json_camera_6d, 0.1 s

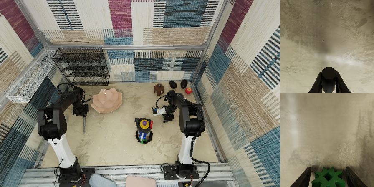R 180 184 985, -24 64 73, -3 -76 65, 60. L -417 161 975, -2 63 78, 97 -17 16, 20. Camera 893, -1 -64 -77
{"right": {"position": [0.180, 0.184, 0.985], "rotation": [-0.970, -0.138, -0.200, -0.027, -0.757, 0.653], "gripper": 0.060}, "left": {"position": [-0.417, 0.161, 0.975], "rotation": [-0.236, -0.761, 0.604, 0.972, -0.172, 0.163], "gripper": 0.020}}

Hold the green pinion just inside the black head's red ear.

{"right": {"position": [0.181, 0.179, 0.982], "rotation": [-0.970, -0.135, -0.201, -0.027, -0.765, 0.643], "gripper": 0.060}, "left": {"position": [-0.417, 0.161, 0.975], "rotation": [-0.236, -0.762, 0.603, 0.972, -0.172, 0.163], "gripper": 0.007}}
